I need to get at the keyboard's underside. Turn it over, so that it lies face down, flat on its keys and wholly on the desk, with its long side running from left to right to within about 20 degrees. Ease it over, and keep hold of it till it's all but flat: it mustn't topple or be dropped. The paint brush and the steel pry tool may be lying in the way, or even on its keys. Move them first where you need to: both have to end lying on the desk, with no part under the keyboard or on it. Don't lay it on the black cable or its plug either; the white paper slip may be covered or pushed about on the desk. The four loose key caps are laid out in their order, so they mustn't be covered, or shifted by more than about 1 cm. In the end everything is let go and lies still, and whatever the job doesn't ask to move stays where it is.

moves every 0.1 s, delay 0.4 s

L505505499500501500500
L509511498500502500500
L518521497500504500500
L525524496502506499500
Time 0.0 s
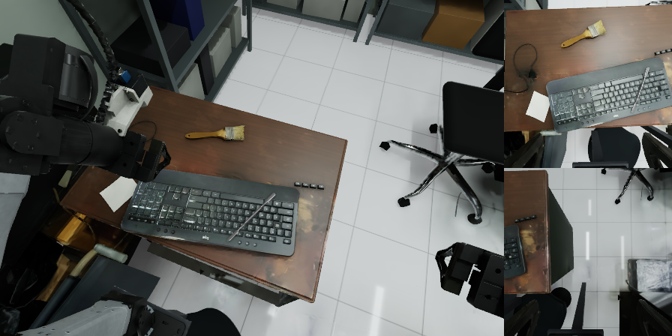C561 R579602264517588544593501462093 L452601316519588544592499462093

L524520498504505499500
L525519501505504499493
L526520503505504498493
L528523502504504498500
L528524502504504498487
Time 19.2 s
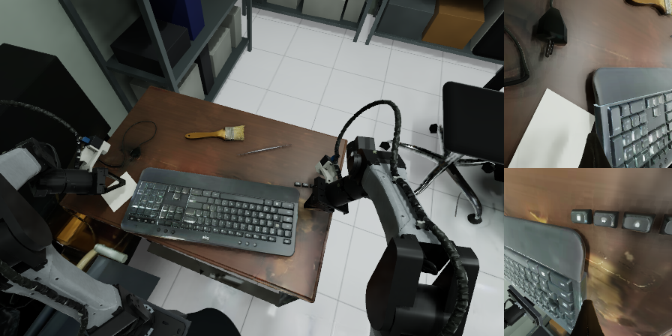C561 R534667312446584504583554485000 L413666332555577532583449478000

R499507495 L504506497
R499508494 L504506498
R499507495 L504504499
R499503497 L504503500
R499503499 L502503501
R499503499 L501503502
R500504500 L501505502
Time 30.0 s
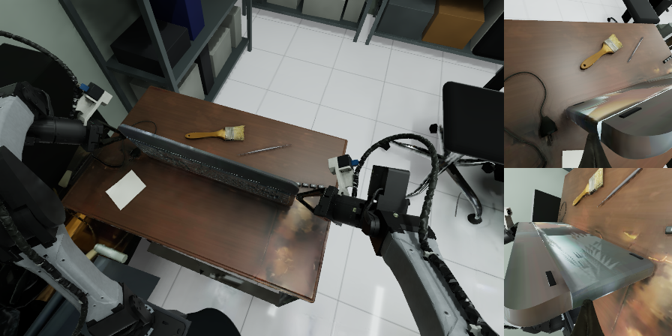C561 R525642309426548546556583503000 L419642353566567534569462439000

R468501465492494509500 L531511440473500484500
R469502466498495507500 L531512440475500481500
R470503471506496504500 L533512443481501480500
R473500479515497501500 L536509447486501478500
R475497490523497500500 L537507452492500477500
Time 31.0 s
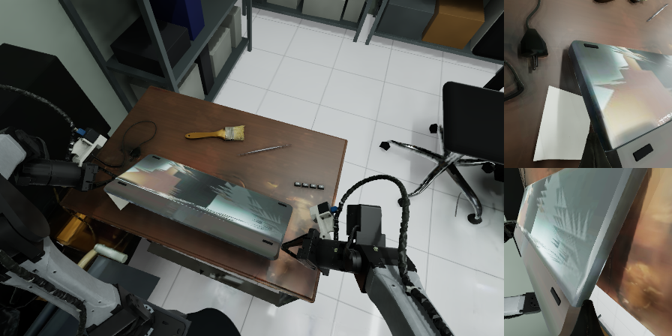C561 R516658283426561529557579476000 L411660331561574526577451458000

R483474535536494501500 L542495480501500472500
R483472535535495502500 L543497480499500472500
R483472533534494502500 L543496480498500471500
R482473529531494502500 L543496478496499471500
R481474524527493503500 L543496478494499471500
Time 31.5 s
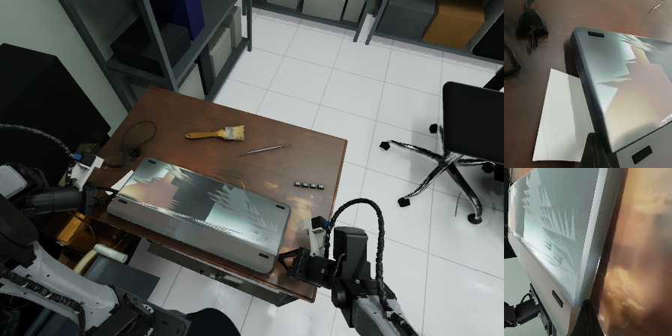C561 R515668281434565539566574487000 L409669326564566539575459448000

R480472521525493504500 L543496478492500473500
R479473518523492505500 L542496478491500473500
R479472516522492505500 L542496477489500474500
R479473515520491506500 L542498476488501475500
R479476513519491506500 L542501475487501476500
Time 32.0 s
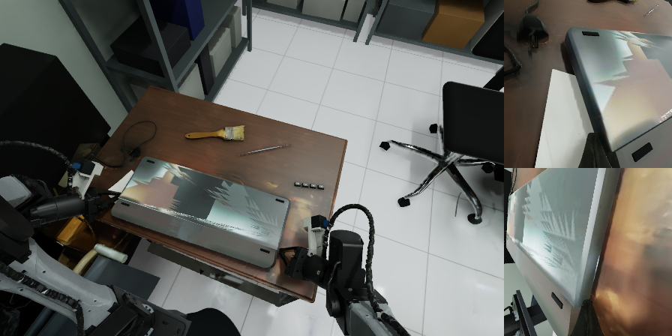C561 R516671285440563549571570496000 L409673326566559546573464442000

R479477512518491506500 L542501475486501476500
R479477510516491506500 L541501475485502477500
R479477508515491506500 L541501474484502478500
R479477507514491506500 L541501474483502478500
R479477507514491506500 L541501474483503479500
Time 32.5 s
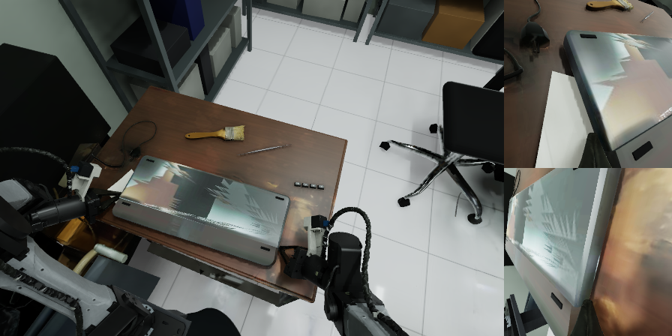C561 R517672287442561554572569500000 L409673327568553550572465440000

R479477507513491506500 L541501474483503479500
R479477507513491506500 L541501474482502479500
R479477507513491506500 L541501474482502478500
R479477507513491506500 L541501474482502478500
R479477507513491506500 L541501474482502478500
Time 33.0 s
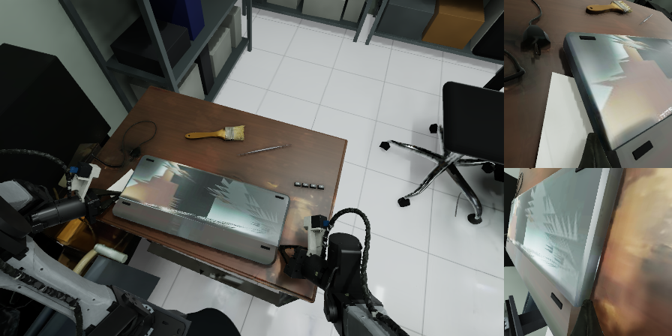C561 R517672287442560555573569501000 L409673327568552551572466439000

R479477507513491506500 L541501474482502478500
R479477507513491506500 L541501474482502478500
R484484505511495503500 L528501482487501483500
R490491502508499499500 L516501491492500488500
R490491502508499499500 L517502490491500488500
R499496500505502498500 L506502495495499492500
R508502498502505497500 L496502500498499496500
R514503496501506496500 L490501503499498498500
R521503495500507496500 L483500506501498500500
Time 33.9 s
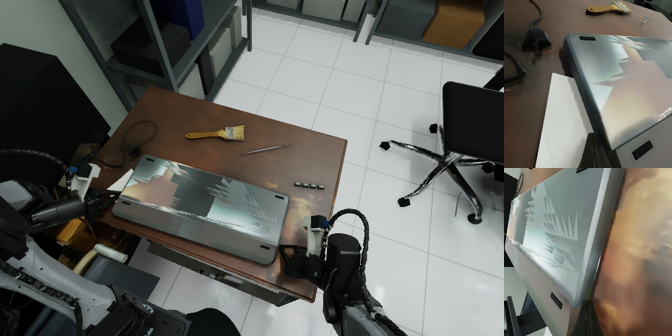C561 R516672287443560556574568502000 L409673327568551552572466439000

R523497496501506496500 L482496506
R524489499503505497500 L482493505500499500500
R519478499504503498500 L487486500498499498500
R514470499505501499500 L491481497497500496500
R510463501505501499500 L495474495496500495500
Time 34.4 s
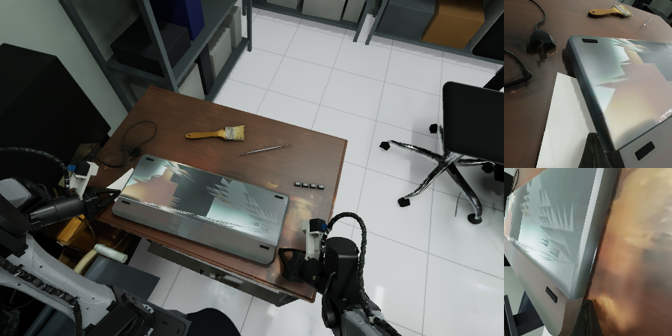C561 R517673285444562555575567500000 L407673329569550552571465439000

R510459503505501499500 L496468495496500496500
R510462502503502499500 L496466495497499497500
R512467501501502498500 L496464495498499498500
R511481500500503498500 L496472495
R510491500500503498500 L496481496
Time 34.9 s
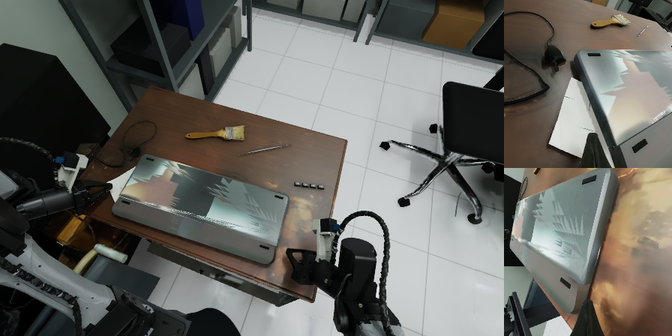C561 R520664284444560557574567502000 L404667331571550551570463439000

R510498500501504498500 L497489495
R510497503502504497500 L496492496
R510495505504504497500 L495493497
R510494506504504497500 L495493497
R510495506504504497500 L495493498
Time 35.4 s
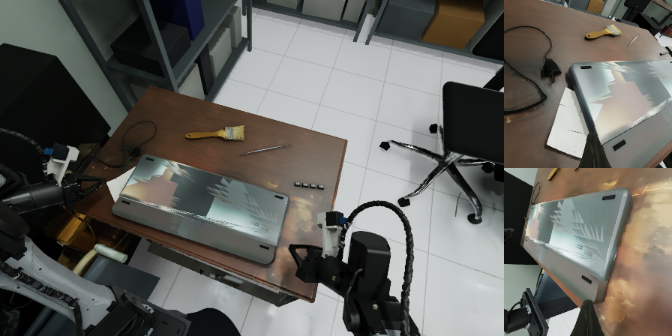C561 R520655283442560555573568503000 L404659330572549549569460439000

R508497505503503497500 L497494499
R505499504502502498500 L498497500
R502499503
R501499503
R501499502 L500502500
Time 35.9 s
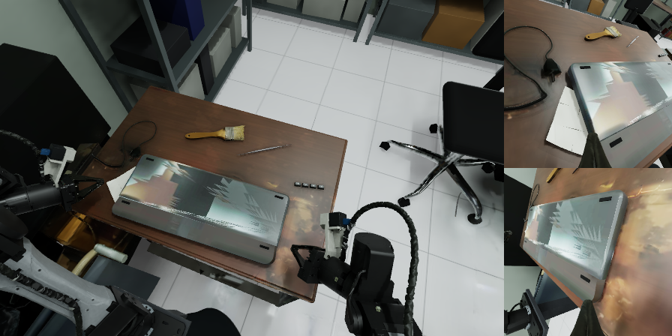C561 R522654283444560557574567502000 L403657330572549550569460440000

hold
hold
hold
hold
hold
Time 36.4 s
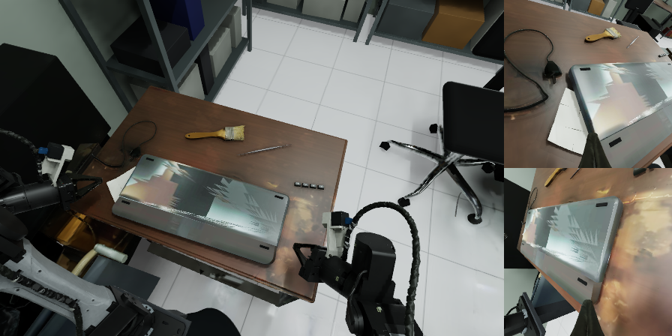C561 R523654284446560559575566502000 L403656330571549550569460440000

hold
hold
hold
hold
hold
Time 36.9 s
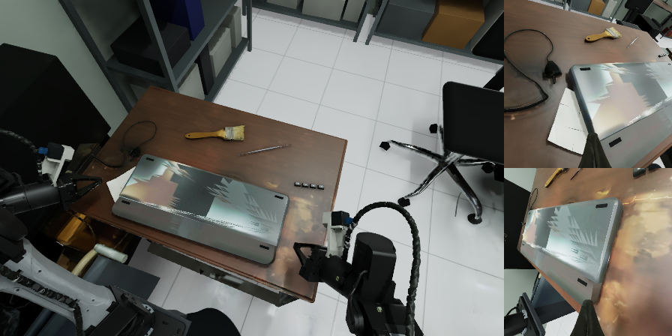C561 R523654284446560559575566502000 L403656330571549550569460440000

hold
hold
hold
hold
hold
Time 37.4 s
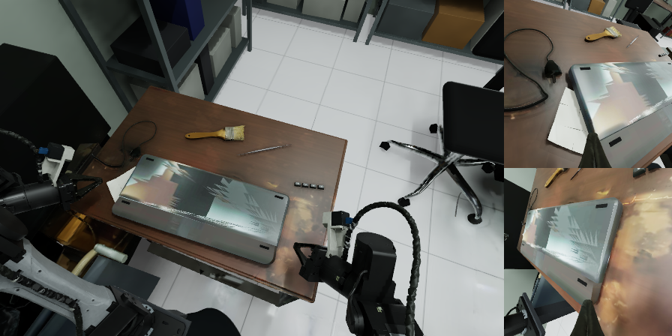C561 R523654284446560559575566502000 L403656330571549550569460440000

hold
hold
hold
hold
hold
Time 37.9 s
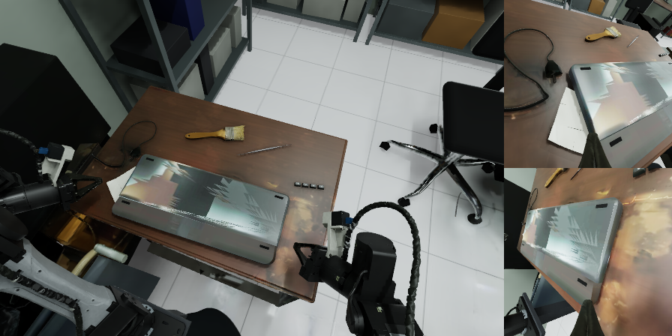C561 R523654284446560559575566502000 L403656330571549550570461440000

done
